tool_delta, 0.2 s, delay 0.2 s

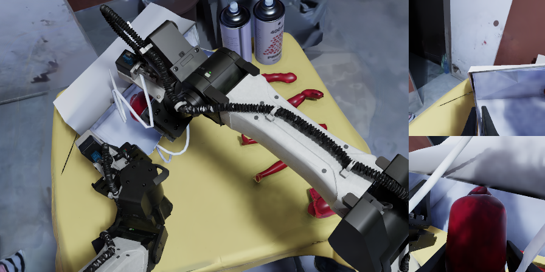R -152 630 367, -49 82 30, 52 0 85, 62. L -282 677 329, -65 10 75, 74 -15 66, 6. Camera 861, -11 89 44, 99 12 0

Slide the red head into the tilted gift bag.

R509508538496500502493 L500500500500500500494
